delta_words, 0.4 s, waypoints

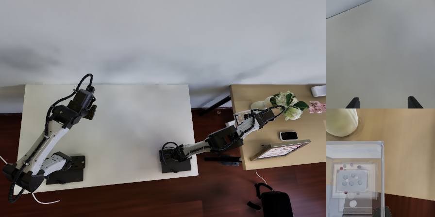R 758 1027 214, 52 85 12, 22 0 -98, 3. L -187 950 242, 11 91 39, 96 1 -28, 49. Camera 1158, 19 95 25, 98 -19 0

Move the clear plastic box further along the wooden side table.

R right 116 down 33 near 46 cw 6 close 3 L right 0 tipaway 0 open 1
